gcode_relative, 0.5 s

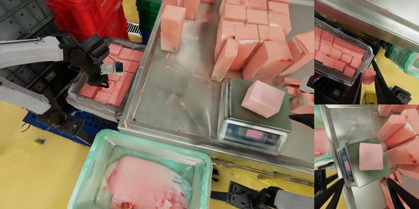R 281 -385 248, 25 52 -82, 97 -18 18, 94. L 218 296 55, 11 -20 -97, -86 -52 1, 29. Camera -81 -73 705, 40 16 -90, 37 -93 0

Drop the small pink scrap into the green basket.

T1 G91 G1 X0.0 Y0.0 Z0.0 A0.0 B0.0 C0.0 S94.6
T2 G91 G1 X-54.5 Y-44.6 Z10.0 A0.3 B0.6 C-4.2 S14.1
